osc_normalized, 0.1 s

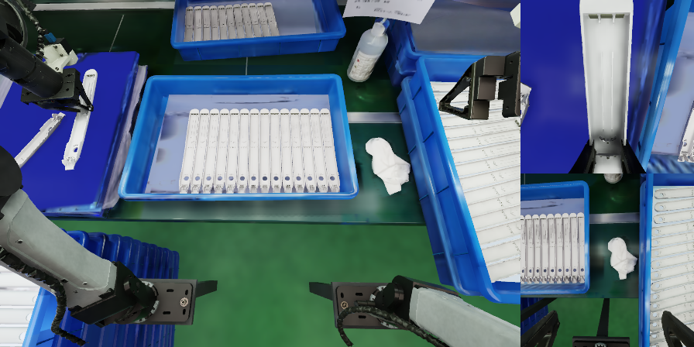R 270 -291 331, 45 2 -89, -1 -100 -3, 93. L 399 420 159, 18 0 -98, 12 -99 2, 25. Camera 55 3 588, 39 1 -92, 2 -100 -1

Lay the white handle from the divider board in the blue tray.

[0.000, 0.000, 0.000, 0.000, 0.000, 0.000, -1.00, 0.001, -0.094, -0.002, -0.001, 0.010, -0.015, 0.70]
